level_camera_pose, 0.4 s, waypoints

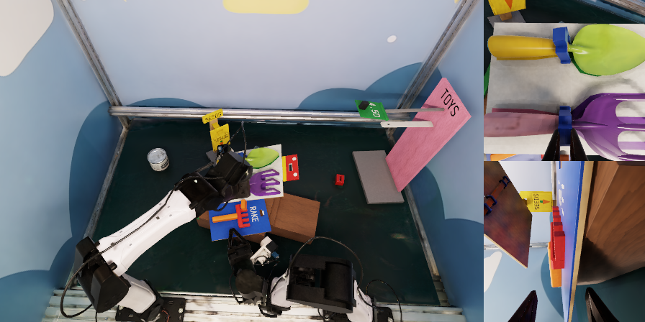R -37 870 308, -30 7 95, 2 100 -7, 45. L -17 733 415, 29 77 56, 94 -33 -3, 12. Camera 963, -1 83 56, 100 1 0
R491718327470507595502600493045 L496683354529577556594467497012

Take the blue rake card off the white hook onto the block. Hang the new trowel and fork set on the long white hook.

R494715321471506596501600494044 L499678356534570563591458498000
